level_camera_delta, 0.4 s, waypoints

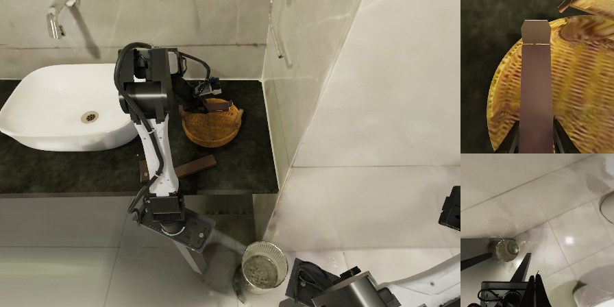R 401 438 169, 21 87 45, 91 0 -41, 0. L -96 656 649, 51 85 16, 15 10 -98, 32. Camera 705, 0 83 56, 100 0 0

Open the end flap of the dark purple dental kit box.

R500500500 L503466498488480513484
